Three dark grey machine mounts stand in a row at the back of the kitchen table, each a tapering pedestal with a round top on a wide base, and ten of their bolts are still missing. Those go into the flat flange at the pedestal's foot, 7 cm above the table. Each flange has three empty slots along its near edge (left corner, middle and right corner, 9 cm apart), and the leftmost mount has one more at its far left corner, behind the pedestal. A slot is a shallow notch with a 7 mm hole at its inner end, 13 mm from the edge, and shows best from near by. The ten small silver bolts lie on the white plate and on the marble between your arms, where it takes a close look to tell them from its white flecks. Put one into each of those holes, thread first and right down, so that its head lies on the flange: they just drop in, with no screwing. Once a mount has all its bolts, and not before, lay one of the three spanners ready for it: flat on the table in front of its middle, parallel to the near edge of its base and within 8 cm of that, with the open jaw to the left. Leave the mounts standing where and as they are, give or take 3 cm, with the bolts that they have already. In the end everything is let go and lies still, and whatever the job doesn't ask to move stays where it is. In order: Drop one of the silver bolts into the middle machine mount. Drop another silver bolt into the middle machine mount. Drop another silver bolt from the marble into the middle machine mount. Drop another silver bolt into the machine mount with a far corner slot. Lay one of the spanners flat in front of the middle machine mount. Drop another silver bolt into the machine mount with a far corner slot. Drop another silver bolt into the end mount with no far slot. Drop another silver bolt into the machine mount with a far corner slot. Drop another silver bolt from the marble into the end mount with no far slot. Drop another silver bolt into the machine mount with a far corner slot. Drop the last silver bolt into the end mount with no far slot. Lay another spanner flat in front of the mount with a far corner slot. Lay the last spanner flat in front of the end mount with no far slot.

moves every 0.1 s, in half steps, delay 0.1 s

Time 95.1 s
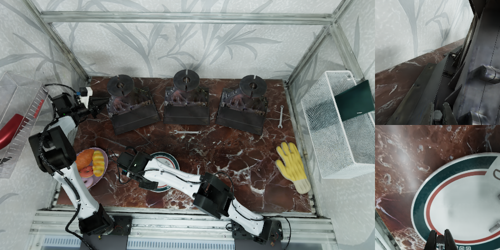C565 R458723286501600499520501598010 L397710381581514556558483420019

L492492501
L492490499
L496488502
L498488502
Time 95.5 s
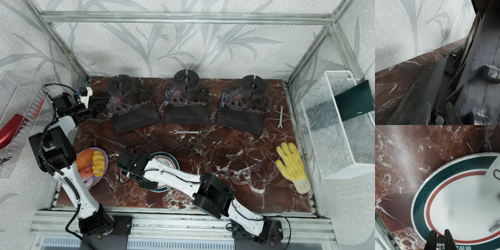C565 R458723286501600499520501598010 L397710380582514556558481421018

L496488502
L496488502
L498488502
L498490500
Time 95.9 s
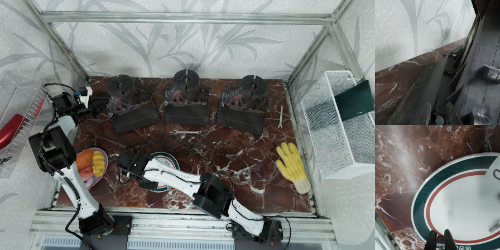C565 R458723286501600499520501598010 L397710381582514556558482420018

L498494500
L498494500
L498494500
L498496500
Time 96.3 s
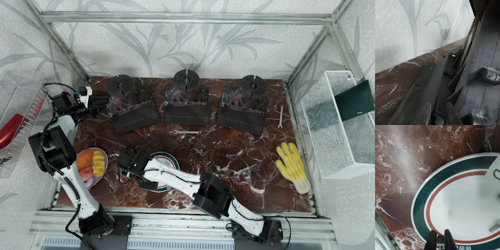C565 R458723286501600499520501598010 L397709381582514556557482420018

L498496500
L498496500
L498496500
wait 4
R509484511509510509491 L498488504
R517468519519518517491 L498480506
R531452538528526526491 L495472512500500500495
R529426562537530539491 L493468514500500500495
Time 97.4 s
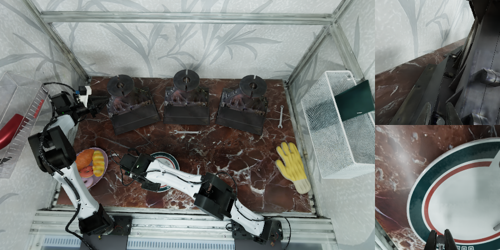C565 R464724285502600502524497597010 L397708381582514556557483420017

R528420582541530545491 L491470511500492500500
R533430595541530543491 L490478503498486502500
R524450584533526537491 L490484499496486502500
R526460578532522532491 L486472499500482504500
